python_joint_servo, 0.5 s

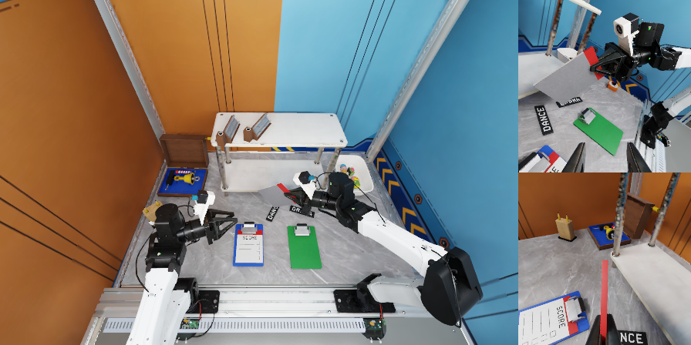R joints 27 72 47 4 -36 -14, 294 -37 238, 40 87 -29, 91 -41 2, 4. L joints 2 34 29 -10 68 -12, 184 151 263, 38 -92 -10, -82 -39 43, 35. Camera -143 75 863, 65 -1 -76, -1 -100 1
right.servo_j([0.479, 1.254, 0.825, 0.077, -0.631, -0.236])
right.gripper.move(0.004)
left.servo_j([0.031, 0.589, 0.505, -0.176, 1.187, -0.210])
left.gripper.move(0.035)

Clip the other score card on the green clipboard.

right.servo_j([0.417, 1.137, 0.671, 0.409, -0.862, 0.320])
right.gripper.move(0.000)
left.servo_j([-0.186, 0.563, 0.287, 0.529, 0.973, -1.056])
left.gripper.move(0.036)
